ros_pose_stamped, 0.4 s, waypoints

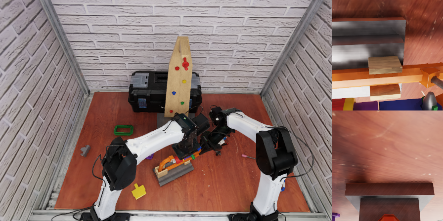R 292 -108 74, -27 54 -80, -89 -45 0, 16. L 249 -32 126, 5 -12 -99, 46 -88 13, 0. Camera -116 65 887, 63 -1 -78, 1 -100 1
right_pose: {position: {x: 0.2915, y: -0.1083, z: 0.0739}, orientation: {x: -0.808, y: 0.497, z: 0.270, w: 0.166}}
right_gripper: {position: 0.0160}
left_pose: {position: {x: 0.2495, y: -0.0320, z: 0.1264}, orientation: {x: 0.968, y: 0.240, z: 0.011, w: 0.065}}
left_gripper: {position: 0.0000}

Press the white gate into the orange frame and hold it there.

right_pose: {position: {x: 0.2938, y: -0.1104, z: 0.0736}, orientation: {x: -0.807, y: 0.499, z: 0.267, w: 0.167}}
right_gripper: {position: 0.0000}
left_pose: {position: {x: 0.2459, y: -0.0216, z: 0.1284}, orientation: {x: 0.970, y: 0.234, z: 0.013, w: 0.064}}
